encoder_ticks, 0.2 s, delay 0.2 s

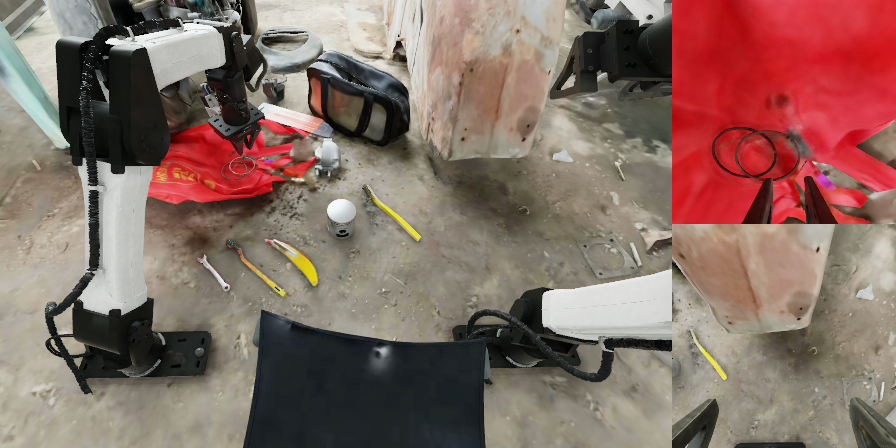R joints -14 77 99 -85 -6 -11, 272 -358 312, 47 0 -88, -2 -100 -1, 93. L joints -15 135 118 -72 -5 -61, 447 204 49, 2 9 -100, 72 -69 -5, 23. Camera -94 4 560, 53 -2 -84, -2 -100 1
1889,2924,3170,1086,1976,1922,93,1875,3589,3388,1223,1989,1350,23

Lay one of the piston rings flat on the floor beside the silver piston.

1889,2924,3170,1086,1976,1922,94,1874,3593,3384,1248,2021,1366,23
